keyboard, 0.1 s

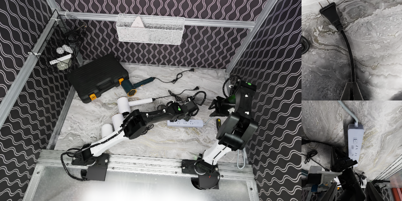R 349 819 415, -43 90 4, -5 2 -100, 42. L 240 973 488, 34 82 46, 81 -1 -58, 4. Camera 988, 1 86 51, 100 -1 0

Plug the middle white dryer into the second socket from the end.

R> a5 w6 i3 q1 l2 L> a6 r10 k2 e2 l2 x4
